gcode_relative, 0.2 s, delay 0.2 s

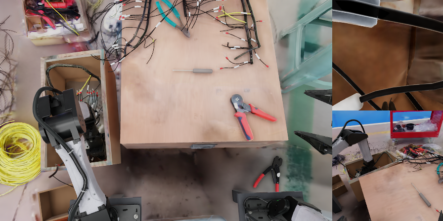R 255 -199 639, 40 88 -27, 91 -41 -1, 91. L 192 336 96, -60 -16 -79, 79 3 -61, 0. Camera 157 137 1096, 23 -7 -97, -3 -100 7

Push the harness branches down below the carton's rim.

T1 G91 G1 X0.0 Y0.0 Z0.0 A0.0 B0.0 C0.0 S91.8
T2 G91 G1 X0.1 Y0.2 Z-4.8 A-0.1 B-0.1 C-0.1 S0.0
